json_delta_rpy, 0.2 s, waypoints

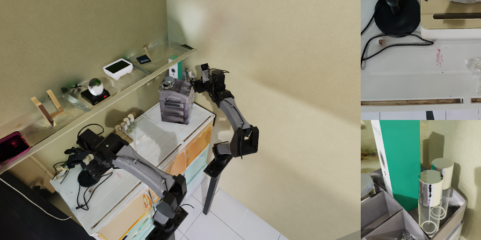R 309 -375 304, 93 -31 -20, -32 -95 -1, 72. L 276 262 253, 46 -2 -89, -2 -100 2, 92. Camera -212 374 946, 45 -52 -73, -76 -65 0

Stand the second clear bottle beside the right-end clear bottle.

{"right": {"position": {"x": 0.0, "y": 0.0, "z": 2.1}, "rotation": {"roll": -0.3, "pitch": -0.5, "yaw": -0.1}, "grip": 0.79}, "left": {"position": {"x": -0.1, "y": -0.1, "z": 0.0}, "rotation": {"roll": 0.0, "pitch": 0.0, "yaw": -0.1}}}
